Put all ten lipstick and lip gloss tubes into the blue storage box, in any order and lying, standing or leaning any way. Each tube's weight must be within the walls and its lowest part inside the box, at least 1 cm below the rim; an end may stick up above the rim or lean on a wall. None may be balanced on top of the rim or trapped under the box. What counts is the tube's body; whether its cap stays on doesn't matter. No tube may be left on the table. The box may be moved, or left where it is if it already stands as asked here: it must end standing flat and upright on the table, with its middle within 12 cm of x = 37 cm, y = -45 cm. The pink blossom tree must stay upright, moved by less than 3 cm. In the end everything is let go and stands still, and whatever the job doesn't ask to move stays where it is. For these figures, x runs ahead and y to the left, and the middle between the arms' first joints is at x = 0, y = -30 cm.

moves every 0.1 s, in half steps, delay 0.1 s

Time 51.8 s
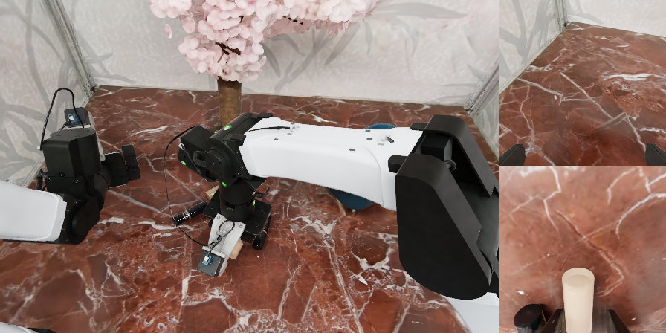C548 R498632324499600501408499539026 L428612360472541587595501530096

R510458497502506500481
R518408497502512500481
R540362505504536500481
R557324516508560501490
R578336549513590511490
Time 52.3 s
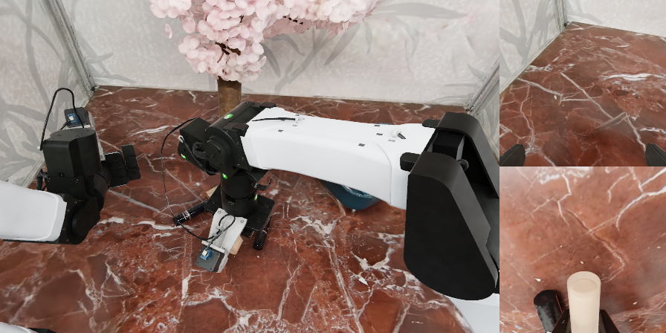C548 R500623324500600500411500546020 L428612360472541587595501530096

R594370575517614517490
R597418599525624534490
R588448612534626548490
R593472600532626550490
R593474600532626552490
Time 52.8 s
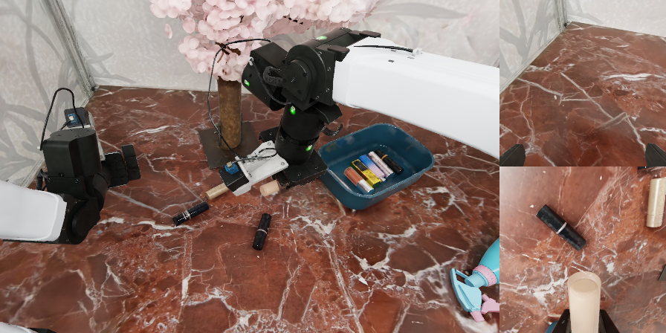C548 R519604337491599513462484591019 L428612360472541587595501530096

R601484593523628546490
R610496586513630541490
R614522576494632530490
R617546566477632522490
R600560573476622522490
